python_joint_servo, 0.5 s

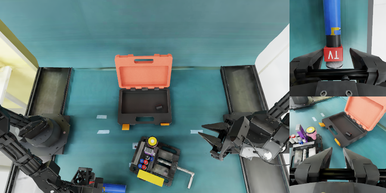R joints 53 -31 60 -68 74 115, -30 -214 198, 49 76 -44, 84 -54 0, 24. L joints -50 4 41 18 36 -59, -229 227 25, -2 -25 -97, -100 10 0, 61. Camera -202 -7 873, 42 1 -91, 0 -100 -2
right.servo_j([0.918, -0.532, 1.046, -1.193, 1.290, 2.014])
right.gripper.move(0.024)
left.servo_j([-0.869, 0.077, 0.714, 0.313, 0.621, -1.026])
left.gripper.move(0.061)

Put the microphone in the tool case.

right.gripper.move(0.023)
left.servo_j([-0.859, 0.077, 0.728, 0.313, 0.619, -1.030])
left.gripper.move(0.062)
